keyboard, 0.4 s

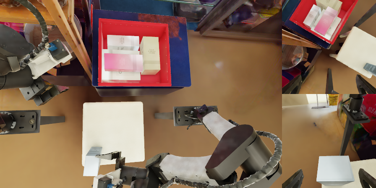R -47 587 -189, -92 39 6, 7 3 100, 93. L -157 445 113, 42 87 26, 53 0 -85, 93. Camera 1257, 18 97 14, 98 -18 0

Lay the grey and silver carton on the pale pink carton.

R> a8 f50 i1 l1 x6
